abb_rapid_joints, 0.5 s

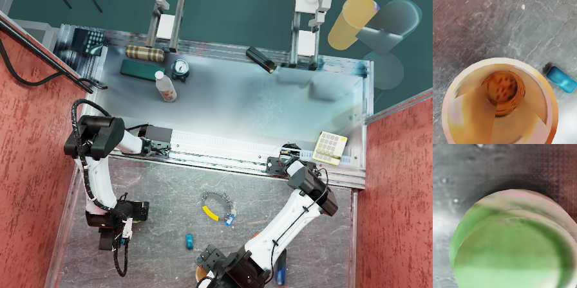R joints 4 89 51 -54 -1 -2, 242 -291 43, -2 0 -100, 9 -100 0, 92. L joints -36 109 104 -60 1 2, 371 37 189, 32 -25 -91, -61 -79 0, 92. Camera 123 11 949, -19 -3 -98, -14 99 0
T_ROB_R: MoveAbsJ [4.1,88.9,51.1,-53.6,-1.5,-1.9], vmax, fine, tool0;
T_ROB_R: g_MoveTo 92.4;
T_ROB_L: MoveAbsJ [-35.7,108.9,104.3,-60.4,1.1,1.8], vmax, fine, tool0;
T_ROB_L: g_MoveTo 91.9;

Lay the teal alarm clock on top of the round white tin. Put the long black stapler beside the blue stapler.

T_ROB_R: MoveAbsJ [12.9,78.0,51.1,-64.5,-0.2,-4.1], vmax, fine, tool0;
T_ROB_R: g_MoveTo 93.0;
T_ROB_L: MoveAbsJ [-31.7,97.2,98.4,-69.9,2.5,-8.5], vmax, fine, tool0;
T_ROB_L: g_MoveTo 84.3;
